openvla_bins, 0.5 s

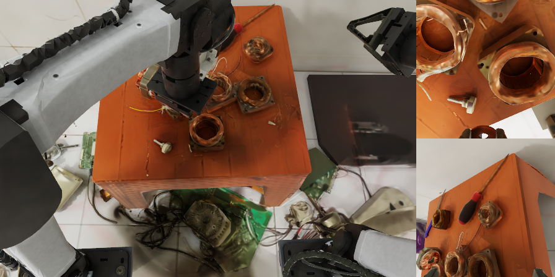R 276 -183 522, -47 -46 75, 74 26 62, 68. L -44 -54 558, -3 39 92, 88 45 -17, 19. Camera 615, 2 -37 -93

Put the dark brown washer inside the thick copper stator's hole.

128 128 128 128 128 128 187 145 131 135 128 129 132 40
